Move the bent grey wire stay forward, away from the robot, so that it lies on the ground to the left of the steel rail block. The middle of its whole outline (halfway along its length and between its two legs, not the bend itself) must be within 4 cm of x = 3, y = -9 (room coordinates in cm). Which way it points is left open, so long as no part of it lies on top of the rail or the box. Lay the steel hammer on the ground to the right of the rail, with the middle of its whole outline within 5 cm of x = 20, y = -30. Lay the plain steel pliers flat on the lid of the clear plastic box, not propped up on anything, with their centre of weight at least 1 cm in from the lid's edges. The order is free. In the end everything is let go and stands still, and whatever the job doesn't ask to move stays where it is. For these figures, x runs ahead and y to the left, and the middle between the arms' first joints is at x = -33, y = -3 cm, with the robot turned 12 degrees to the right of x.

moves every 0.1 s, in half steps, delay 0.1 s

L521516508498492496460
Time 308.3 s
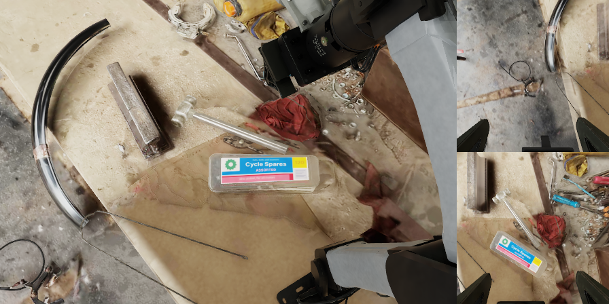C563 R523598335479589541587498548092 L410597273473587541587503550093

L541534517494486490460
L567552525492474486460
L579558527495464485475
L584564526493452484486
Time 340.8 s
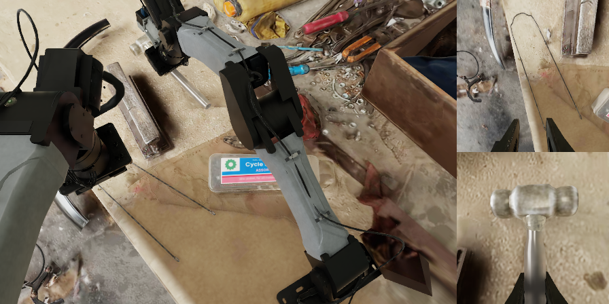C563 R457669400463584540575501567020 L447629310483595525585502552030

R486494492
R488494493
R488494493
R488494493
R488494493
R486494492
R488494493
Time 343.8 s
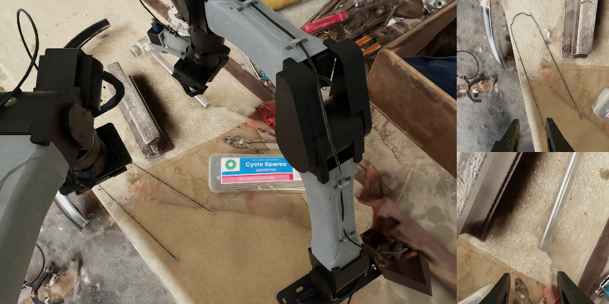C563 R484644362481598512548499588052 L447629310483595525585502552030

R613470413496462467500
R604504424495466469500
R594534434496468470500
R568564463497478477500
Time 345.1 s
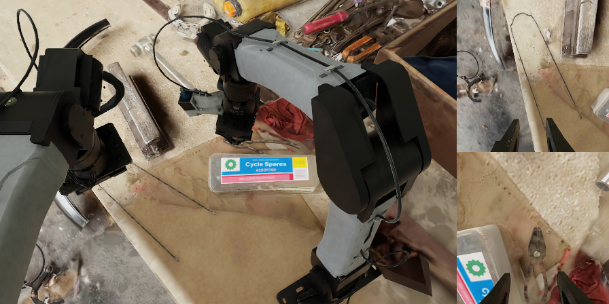C563 R504656343499600504522497597052 L447629310483595525585502552030

R517506507499502495500
R517506507499502495500
R517506507497502494500
R518506506497502494500
R517506507497502494500
R517506507499502495500
R517506507499502495500
R526518508497502494500
R533528510497502494500
R536540509497502494500
R533544507497500494500
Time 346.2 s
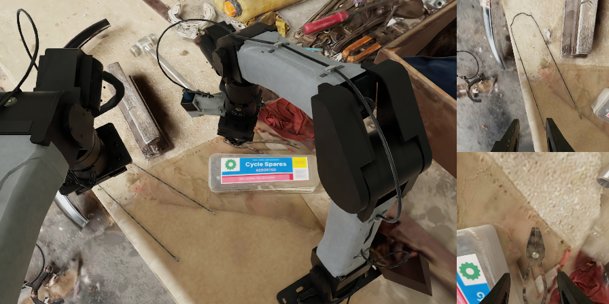C563 R505658344499600504523496597052 L447629310483595525585502552030

R528534504495498493500
R523532504495500493500
R519530507497500494500
R519532504497500494500
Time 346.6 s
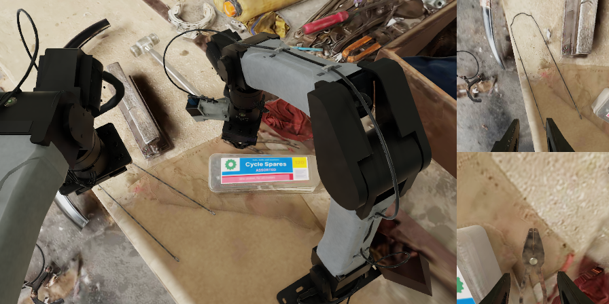C563 R506663344499600505522496597052 L447629310483595525585502552030

R520528502495500493500
R520526502495502493500
R519526504497502494500
R519526504497502494500
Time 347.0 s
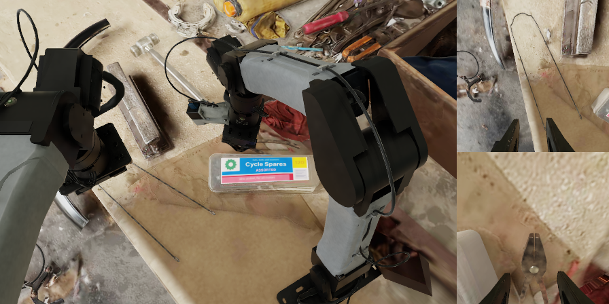C563 R506667344499600505522495597052 L447629310483595525585502552030

R520526502495502493500
R520524502495502493500
R519518504495502493500
R519514504497502494500
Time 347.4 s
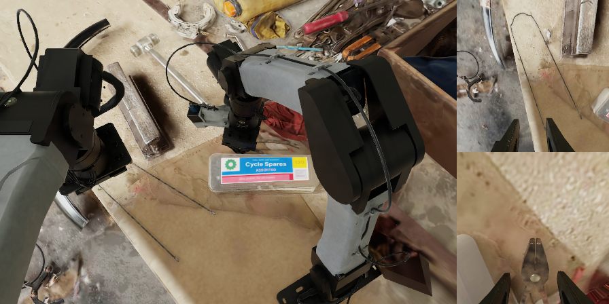C563 R506669344499600504522496597052 L447629310483595525585502552030

R519510504497502494500
R519510504497502494500
R519508504496502495500
R519508504496502495500
R519508504497502494500
R519508504497500494500
R517508503497500494500
R517508503497500494500
R517508503497500494500
R517508503497500494500
R517508503497502494500
R515508502496502495500
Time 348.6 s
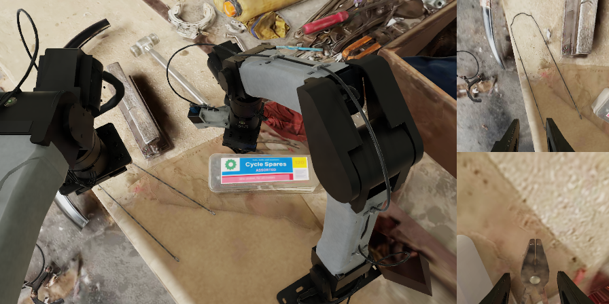C563 R507669344500600504522496597052 L447629310483595525585502552030

R512504503
R510502503
R510502503
R510502503
R510502503
R508502502
R510502503
R508502502
R508502502
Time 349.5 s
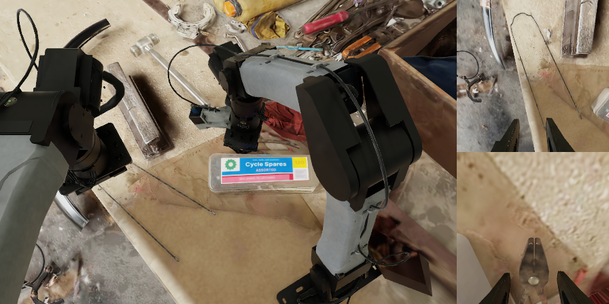C563 R507670344500600504522496598052 L447629310483595525585502552030

R508502502
R508502502
R515504502499502497492
R518506501499502497492
R518508497498500499484
R508506493498500499484
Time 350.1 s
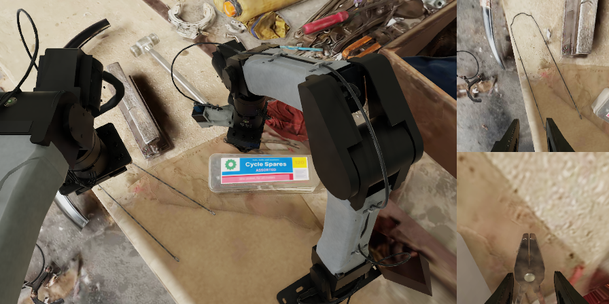C563 R509670345500600504523496597039 L447629310483595525585502552030

R502502492497498498484
R496498491498498496484
R491494492499498497492
R490494494499498497492
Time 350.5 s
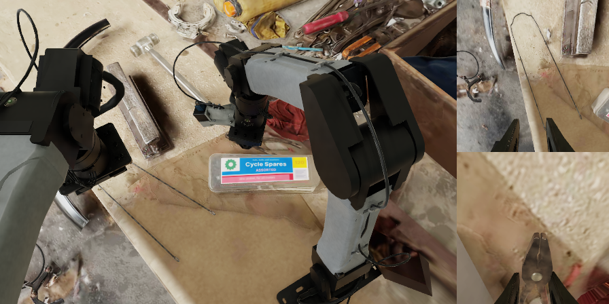C563 R509670345500600504523496597032 L447629310483595525585502552030

R493494496499500497492
R492494498
R492494498
R492494498
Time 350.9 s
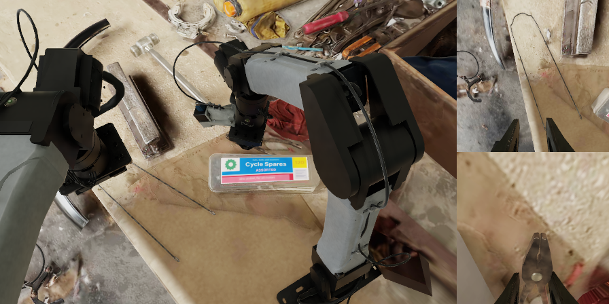C563 R510670345501600503523497597032 L447629310483595525585502552030

R491494499
R491494499
R491494499
R491494499
R491494499
R491496499
R493496500
R493496500
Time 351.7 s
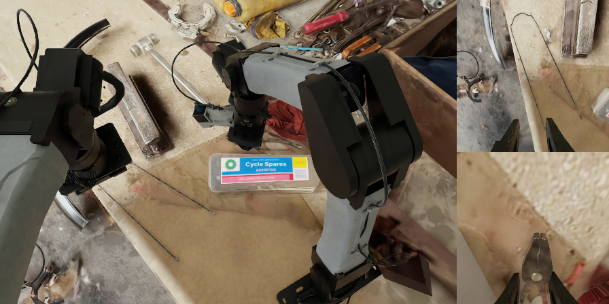C563 R510670345502600503523497597032 L447629310483595525585502552030

R493496500
R493496500
R493496500
R493496500
R495496501
R496496502
R498496503
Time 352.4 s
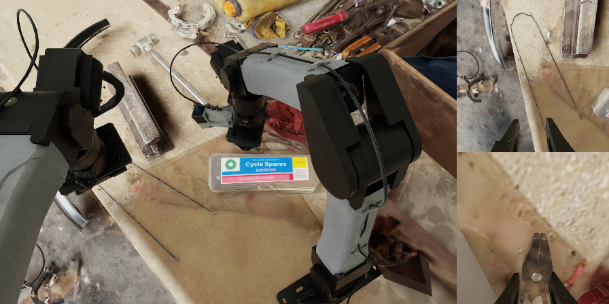C563 R509669344503600503523497597032 L447629310483595525585502552030

R498496503
R498496503
R498496503
R498496503
R498498503
R498496503
R498496503
R498498503
R496484507
R495472509501500503490
R489448515502498504490
R486430520503496506490
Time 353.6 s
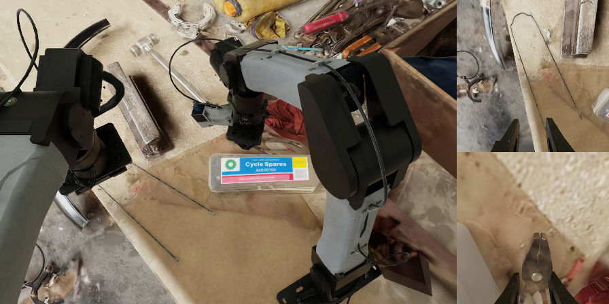C563 R509666344504600501523498597032 L447629310483595525585502552030

R485402521505488507490
R484382520506480506490
R488376497508468502490
R489376480509458501490
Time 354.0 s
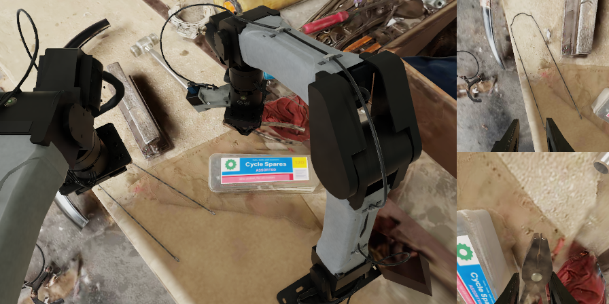C563 R508653346504600499519500598032 L447629310483595525585502552030

R492416449511464497490
R492446438515472497490
R501474422513482494490
R510510415509488489490
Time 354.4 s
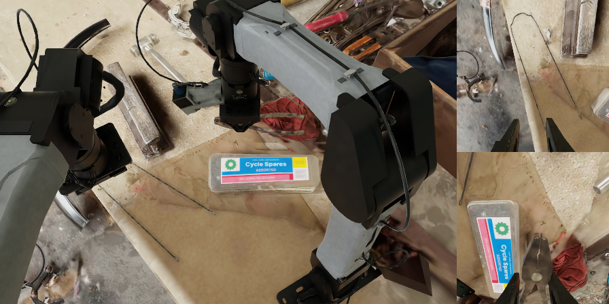C563 R505641337505600502501498600032 L447629310483595525585502552030

R514534425507494488490
R513540438508498491490
R515524462507502492490
R514524480507504495490
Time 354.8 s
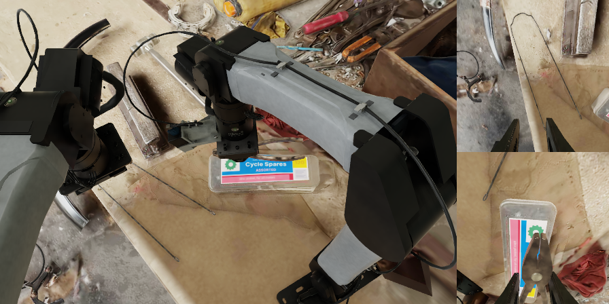C563 R505646324511599502494498600032 L447629310483595525585502552030

R513530494508504498490
R514536492505504499490
R514530492505502499490
R511522493505502499490
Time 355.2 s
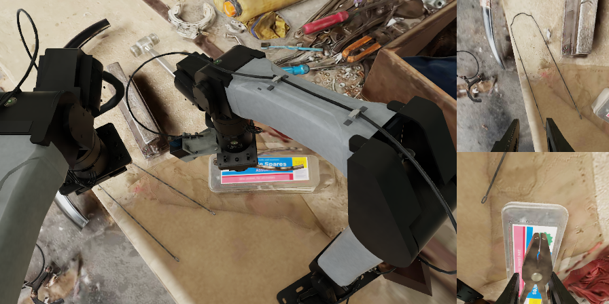C563 R505652323511599504495497600032 L447629310483595525585502552030

R512518495
R512516495
R511518497
R511518497
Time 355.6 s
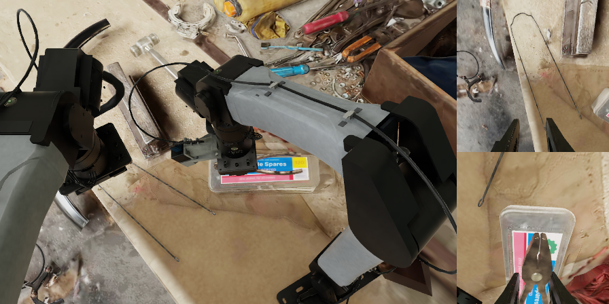C563 R505654323511599504495496600032 L447629310483595525585502552030

R511518497
R512514495
R512508495
R511506497
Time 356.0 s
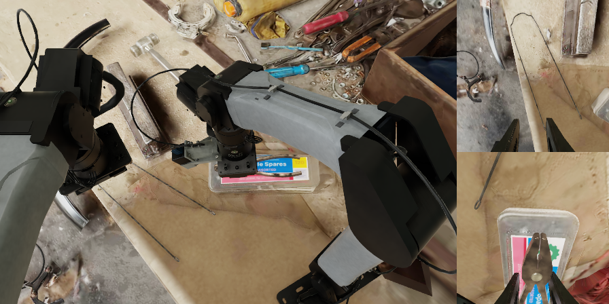C563 R505656323510599505495496600032 L447629310483595525585502552030

R511504497
R511504497
R511504497
R511504497
R511504497
R510502499
R506498501
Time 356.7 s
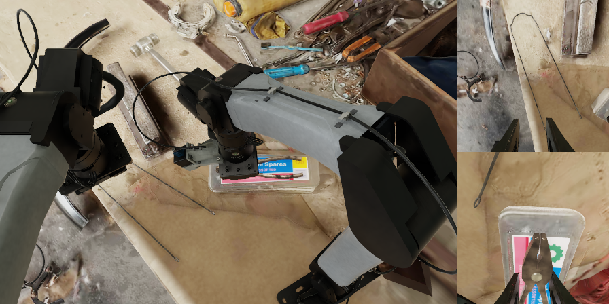C563 R506657322512599505495496600032 L447629310483595525585502552030

R502496501
hold
hold
hold
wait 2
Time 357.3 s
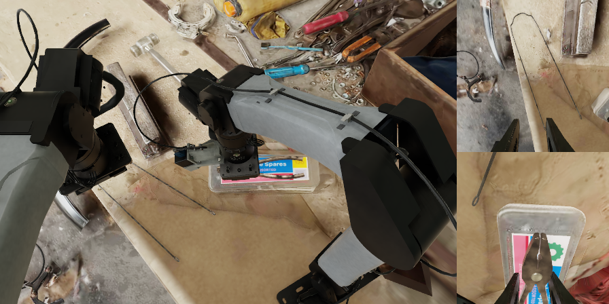C563 R506657322512599505496495600032 L447629310483595525585502552030

hold
hold
hold
hold
R500502500500500500521
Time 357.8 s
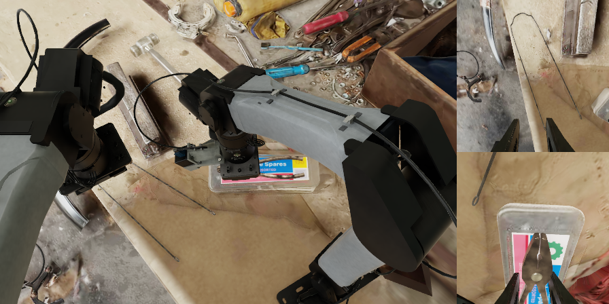C563 R506657322512599506496495600032 L447629310483595525585502552030

R502506501500500500521
R500494500500500500513
R501484498
R499466497
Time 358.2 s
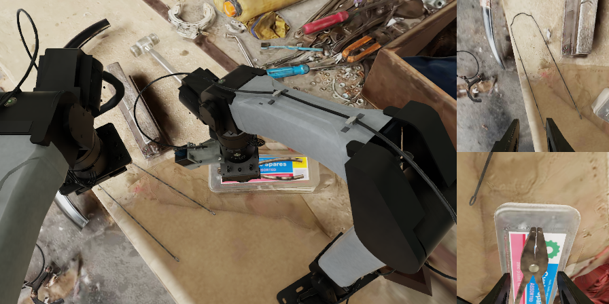C563 R507656323512599507495493600051 L447629310483595525585502552030

R495450501498500503500
R486426508500500512500
R485412510499500518500
R485404510498498524500
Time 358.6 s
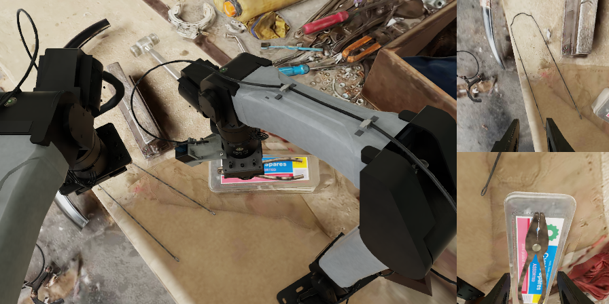C563 R507649322513599507495494600051 L447629310483595525585502552030

R484400507495498529500
R484410504492496530500
R482420503492496530500
R483438502492494526500
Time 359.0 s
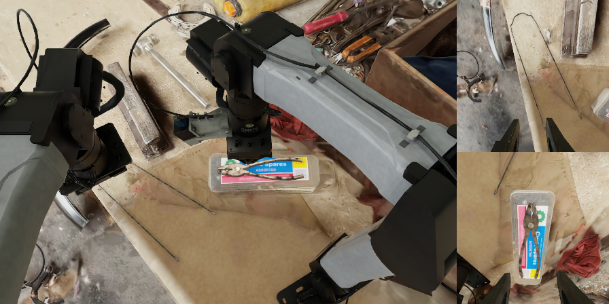C563 R508632322502600506497494600051 L447629310483595525585502552030

R483450502491494523500
R484474500493494517500
R486494501495496513500
R488506500494496510500
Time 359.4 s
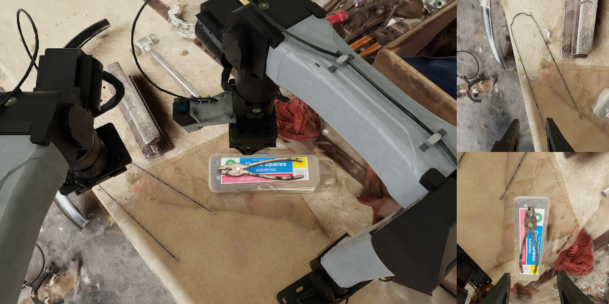C563 R507627322496600505497495600051 L447629310483595525585502552030

R491508499495498509500
R495510497493498505500
R495508497493498505500
R495508497493498505500
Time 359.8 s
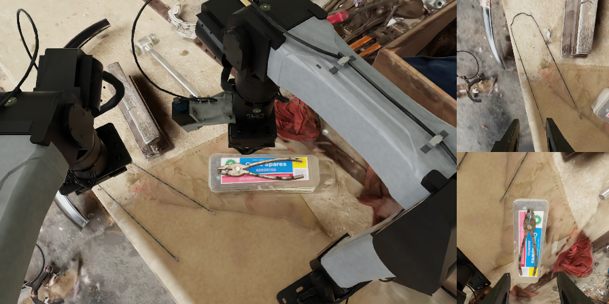C563 R506627323494600505496494600051 L447629310483595525585502552030

R495508497493498505500
R495508497493498505500
R495506497493498505500
R495506497493498505500
R495506497494498503500
R496506500494498503500
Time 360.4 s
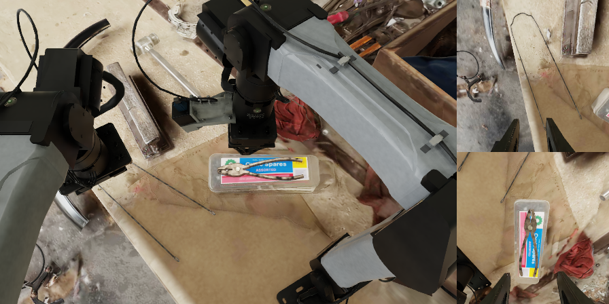C563 R506628323493600505496495600051 L447629310483595525585502552030

R496506500494498503500
R496506500494498503500
R496506500494498503500
R496506500
R496506500
